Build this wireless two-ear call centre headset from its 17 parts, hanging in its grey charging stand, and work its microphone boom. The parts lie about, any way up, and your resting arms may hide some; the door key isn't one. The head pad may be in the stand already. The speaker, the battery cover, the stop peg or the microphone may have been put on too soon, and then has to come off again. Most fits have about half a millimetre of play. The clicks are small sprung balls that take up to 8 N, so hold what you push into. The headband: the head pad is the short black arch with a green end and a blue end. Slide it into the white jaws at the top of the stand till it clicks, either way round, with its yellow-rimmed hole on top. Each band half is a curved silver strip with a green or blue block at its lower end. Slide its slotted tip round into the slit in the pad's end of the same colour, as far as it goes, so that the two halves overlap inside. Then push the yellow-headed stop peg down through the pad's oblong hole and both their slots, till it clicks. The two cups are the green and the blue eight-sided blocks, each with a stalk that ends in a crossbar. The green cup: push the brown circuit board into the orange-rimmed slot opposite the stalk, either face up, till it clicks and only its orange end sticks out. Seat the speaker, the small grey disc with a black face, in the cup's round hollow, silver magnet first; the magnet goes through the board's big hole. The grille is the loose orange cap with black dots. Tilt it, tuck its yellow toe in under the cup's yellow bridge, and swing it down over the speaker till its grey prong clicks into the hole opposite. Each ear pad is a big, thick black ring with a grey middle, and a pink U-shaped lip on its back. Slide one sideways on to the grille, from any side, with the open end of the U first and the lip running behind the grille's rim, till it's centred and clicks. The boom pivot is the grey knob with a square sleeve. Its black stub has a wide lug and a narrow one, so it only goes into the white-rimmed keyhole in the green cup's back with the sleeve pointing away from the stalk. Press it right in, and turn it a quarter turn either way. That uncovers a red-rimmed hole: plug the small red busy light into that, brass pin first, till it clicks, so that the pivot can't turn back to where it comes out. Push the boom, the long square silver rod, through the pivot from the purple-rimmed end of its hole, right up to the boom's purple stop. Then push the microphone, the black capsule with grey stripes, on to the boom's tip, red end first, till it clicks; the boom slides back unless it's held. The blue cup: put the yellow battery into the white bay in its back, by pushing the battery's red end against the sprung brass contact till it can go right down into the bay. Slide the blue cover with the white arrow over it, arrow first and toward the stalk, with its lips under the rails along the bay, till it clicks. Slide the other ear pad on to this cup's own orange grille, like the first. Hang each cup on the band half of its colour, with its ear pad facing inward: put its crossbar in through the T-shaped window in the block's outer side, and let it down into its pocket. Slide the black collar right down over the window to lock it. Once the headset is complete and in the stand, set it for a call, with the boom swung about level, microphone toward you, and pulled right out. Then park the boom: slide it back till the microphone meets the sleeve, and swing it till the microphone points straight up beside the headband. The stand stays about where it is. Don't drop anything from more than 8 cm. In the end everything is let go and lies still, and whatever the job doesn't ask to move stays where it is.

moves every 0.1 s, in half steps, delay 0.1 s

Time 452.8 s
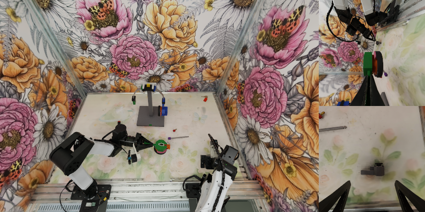C550 R577706319503586550600501493095 L491689334599513490486597480007

L500496497
L500496497
L500496497
L500496497
L500496497
L499496498
L500496500
hold
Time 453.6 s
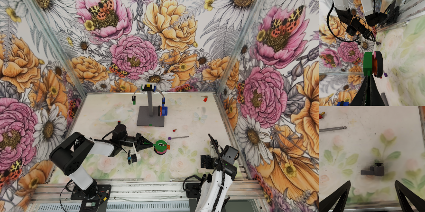C550 R576706319503586550600501494095 L491689334599512489486597480007

hold
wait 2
R510518515505500496500
R518530529508502494500
R518536532508502494500
R511546520502502499500
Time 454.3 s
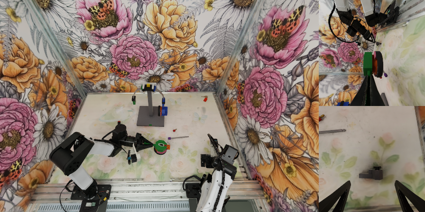C550 R578708322504585553600499495095 L491689334599512489486597480007

R506544511
R501544504498502501500
R497542500
R496536498494502502500
R495534494494502502500
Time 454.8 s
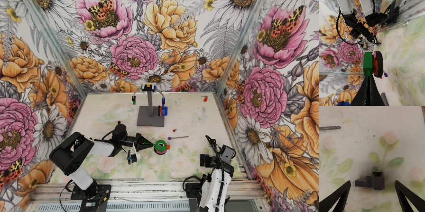C550 R578713324504584554600498496095 L491689334599512489486597480007

R494534489493502503500
R494536487491502505500
R491536486491502505500
R491532486492502506500
R493526488494502505500
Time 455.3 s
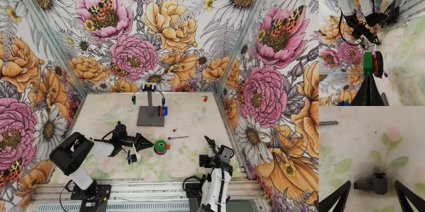C550 R578716324503586551600499496095 L491689334599512489486597480007

R496522488495502504500
R496520488495502504500
R496520488495502504500
R494520489495502504500
R494516489
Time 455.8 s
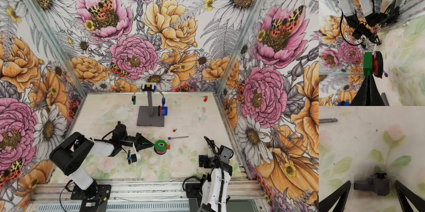C550 R577718323502586550600499496095 L491689334599512489486597480007

R498510494
R499504498
hold
R500500500500502500460
R500500500500500500460
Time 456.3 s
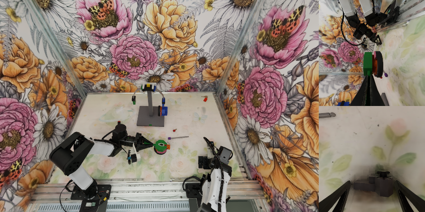C550 R577719322502587550600500496074 L491689334599512489486597480007

R500500500500500500460
R500500500500500500460
R500500500500500500460
R500500500500500500460
hold
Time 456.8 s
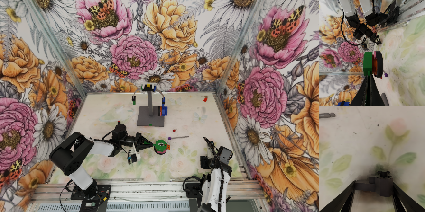C550 R577719322502587550600500496071 L491689334599512489486597480007

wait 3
R501484482490504500490
R501466466482506499490
R495434471476490486490
R489408486476474470490
R469404500477448459490
R457416501475436453490
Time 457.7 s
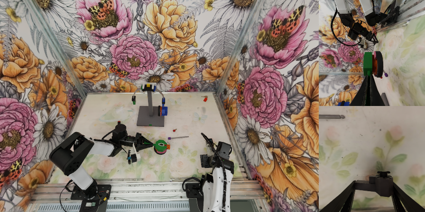C550 R574706323505590544599489511071 L491689334599512489486597480007

R455430498473430450490
R456434500473428447490
R460432504479426445490
R459432507482424443490
R459434510486420442490
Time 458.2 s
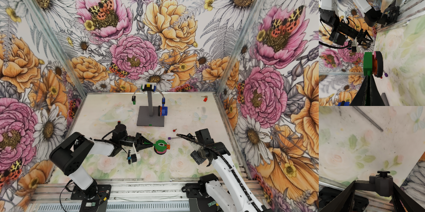C550 R558691328510594534566468568071 L491689334599512489486597480007

R460436511488418440490
R460438514491418441490
R459440516492416439490
R457440517497416438490
R455442518498414437490
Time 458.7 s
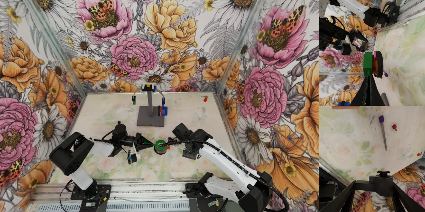C550 R544682333520591537514460591071 L491689334599512489486597480007

R454446519501414435490
R454446522504414435490
R452448523507414435490
R449448526508414434490
R445452527513414433490
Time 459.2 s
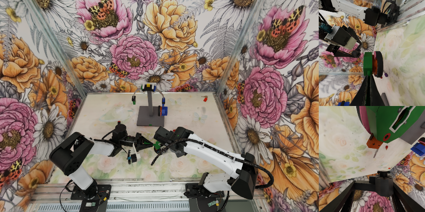C550 R527674337525581553447466578071 L491689334599512489486597480007

R439454526517412432490
R436458526520416435490
R432458527523420440490
R441468522523436453490
R450478515522450464490
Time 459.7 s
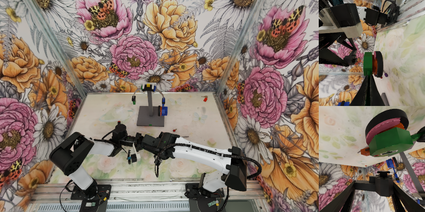C550 R513671339519570569411482542071 L491689334599512489486597480007

R474500506515468475490
R494524499510482477490
R506522501506492479490
R505506503506496485490
R504494505506496488490
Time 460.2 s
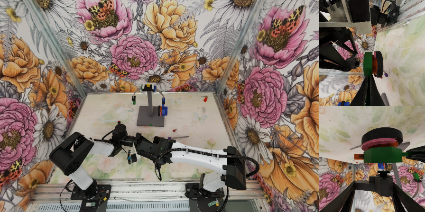C550 R509674338515566573406488531071 L491689334599512489486597480007

R505492503507496489490
R507492502506496488490
R508492504506498488490
R508494504504498489490
R507496502502498490490
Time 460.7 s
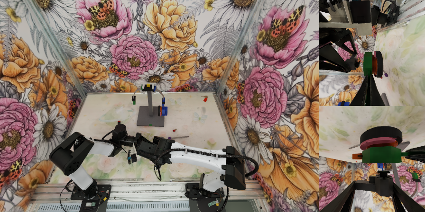C550 R509674338516564575405489530071 L491689334599512489486597480007

R506496501501498494490
R504498499
hold
hold
hold
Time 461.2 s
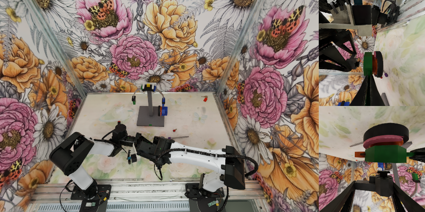C550 R509673338517563575405492529071 L491689334599512489486597480007

hold
R496502498500500503490
R494504499499500506490
R495508497498500507490
R495510497499500508490
R496514495499500508490
R497514497498500510490
R497510497498500510490
R496506498498500510490
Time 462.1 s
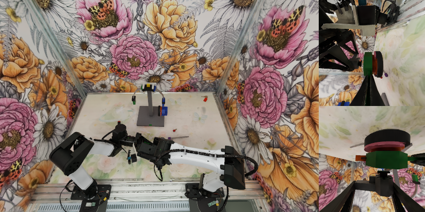C550 R509675338517563575404492528071 L491689334599512489486597480007

R496504498498500510490
R497506497498500510490
R497508497498500507490
R499508496498500507490
R496506495498500507490
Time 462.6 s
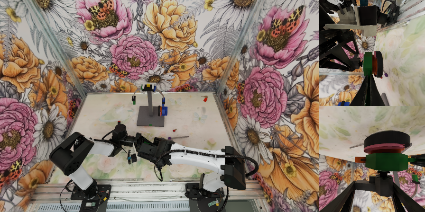C550 R509676338516563576404491528071 L491689334599512489486597480007

R496504495498500507490
R496504495498500507490
R496504498498500507490
R497504497498500507490
R497502497498500507490
R497500497498500507490
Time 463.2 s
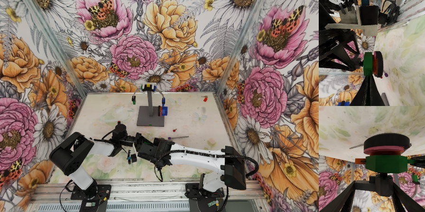C550 R509676338515564575404490528071 L491689334599512489486597481007

hold
hold
hold
hold
hold
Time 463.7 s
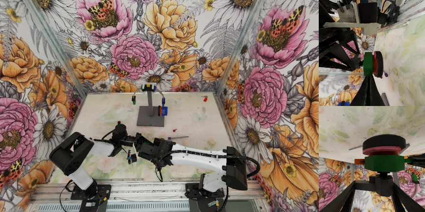C550 R509677337514565575405488528071 L491689334599512489486597481007

hold
R501500502
R501502502501502502490
hold
R501502502
hold
R500502503
hold
R501504502
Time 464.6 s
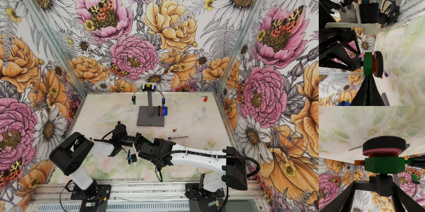C550 R509677337514565575405488528071 L491689334599512489486597481007

hold
hold
R500502503
R498502501
R498504501
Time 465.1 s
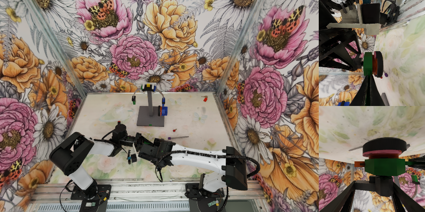C550 R509678338514565575405488528071 L491689334599512489486597481007

R498506501
R500508500
R500508500
R500506500
hold
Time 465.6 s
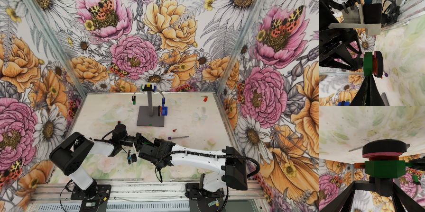C550 R509678337514565575405487528071 L491689334599512489486597480007

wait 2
R498504501
R496506501500500500490
R496506501
R496508501
R497508500
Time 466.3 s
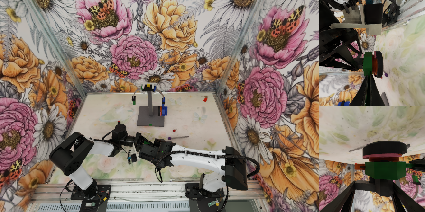C550 R509679337514565575405487529071 L491689334599512489486597480007

R498510501
R498508501
R498506501
R498504501
R498504501
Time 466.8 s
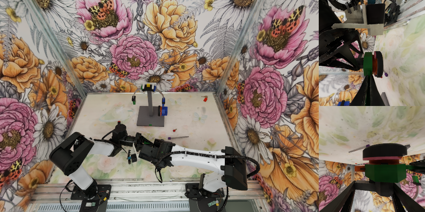C550 R509680338513565575405486529071 L491689334599512489486597480007

R498504501
hold
hold
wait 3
R500500500500498500519
R500500500500498500519
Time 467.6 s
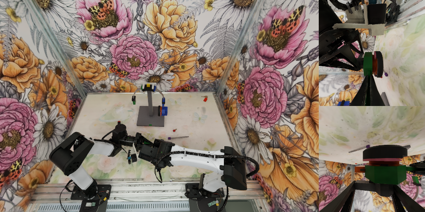C550 R509680338514565575405487529072 L491689334599512489486597480007

R502500499499498498517
hold
hold
hold
hold
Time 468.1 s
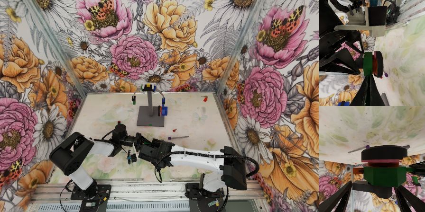C550 R508680338513565575405487528089 L491689334599512489486597480007

hold
R513484474497510503500
R523470448495518504500
R513454446492534525500 L501504514503490503493
R503448453490548542500 L500510528504482505493
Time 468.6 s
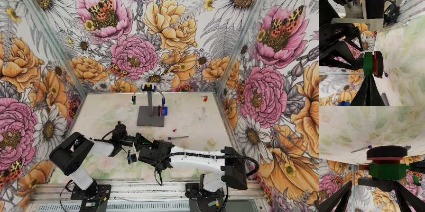C550 R509677332514566573406485531089 L491689334599512489486597481007

R505456478487566554500 L499516547512458511493
R507466489485576558500 L497520559519436518493
R510476497485584561500 L495520548526424523493
R513478500487588560500 L494520531529418526493
R509480498487588560461 L495520519526426523493
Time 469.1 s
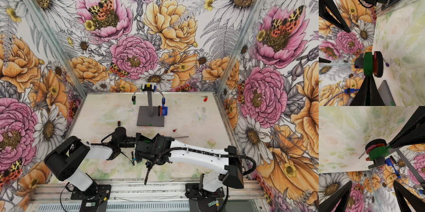C550 R511667332518578560443458571080 L493690337595520522482598490007

R506482498488590558461 L494520518524434520493
R502484499488592558479 L494520518517448515493
R499486498488594556500 L496518511513462513493
R497488500488594556500 L492508512509474505493
R496490498487596554500 L490502513507484502493
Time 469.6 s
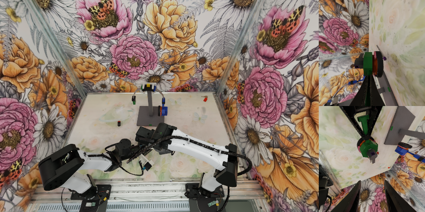C550 R513664333518586547497453588050 L496693335588526541475597493007

R494492499489596553500 L489500512506488501493
R493494501489598550500 L492496509504490499493
R488496502488600548500 L492496509504492499493
R487498503488600548500 L492496509504492499493
R488500504487600544500 L492496509504494499493
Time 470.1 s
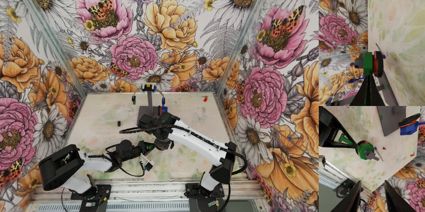C550 R514663334513594533558466574050 L495694335586526543474596493007

R491502502486600543500 L491496508504494499493
R490504503483602539500 L492496506503494497493
R490504503482602538500 L495496504
R487506506482604538500 L500492503
R487508506481604536500 L501490504
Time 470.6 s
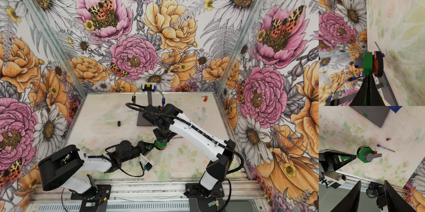C550 R513664335506598519595489529050 L494694336585526546474596493007

R486510509479604535500 L501492502
R482510512479604535500 L501496502
R478514518479602535500
R474516521479602535500
R475522526477602532500 L502504499
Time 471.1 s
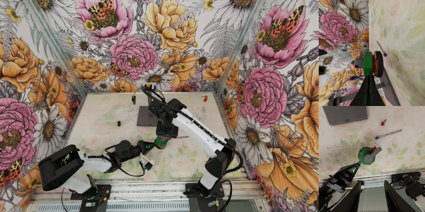C550 R512666336495600507595507469050 L494693336585524547476597495007

R476528525474602531500 L502504499
R479532528474600529500 L502506499
R481534528473596527500 L502506499
R483530529479580522500 L500504500
R485528533485566520500 L500504500
